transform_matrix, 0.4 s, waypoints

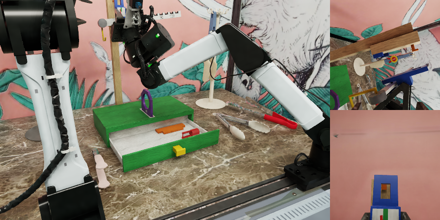R 455 91 402, 77 3 63, 6 -100 -3, 28. L 454 201 407, 55 -81 -20, -20 -36 91, 54. Camera -320 291 410, 84 -37 -38, -40 -91 0
right matrix: -0.630 0.060 0.774 0.455 -0.058 -0.998 0.030 0.091 0.774 -0.026 0.633 0.402; gripper: 0.028
left matrix: 0.807 -0.204 0.555 0.454 0.465 -0.361 -0.809 0.201 0.365 0.910 -0.196 0.407; gripper: 0.054

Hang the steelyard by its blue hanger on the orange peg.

right matrix: -0.717 0.089 0.691 0.467 -0.065 -0.996 0.061 0.094 0.694 -0.002 0.720 0.406; gripper: 0.000
left matrix: 0.807 -0.202 0.555 0.454 0.466 -0.360 -0.808 0.201 0.363 0.911 -0.196 0.407; gripper: 0.053
